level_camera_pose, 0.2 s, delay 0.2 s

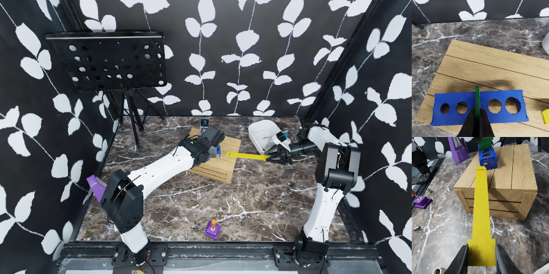R 285 731 482, -91 41 -4, 4 18 98, 33. L -2 679 500, 2 71 70, 100 1 -4, 4. Camera 871, 1 78 63, 100 -1 0
R571683370409541496504518598033 L500670375502571570600501496004

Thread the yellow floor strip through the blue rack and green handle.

R571682375411544505506501600022 L502669376506570571600499493000
